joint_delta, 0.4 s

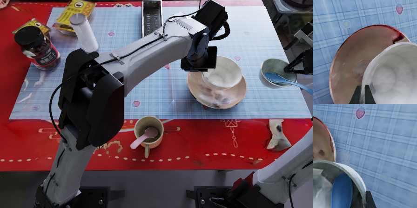R joints -40 130 119 -80 -29 -51, 386 -448 115, 29 38 -88, 24 -92 -32, 7. L joints -43 134 121 -48 4 -34, 406 -171 103, 30 -38 -88, -24 -92 32, 7. Camera 36 -18 578, 44 1 -90, 0 -100 -1

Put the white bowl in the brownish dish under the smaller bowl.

R490474525497479506493 L494483400607488495493
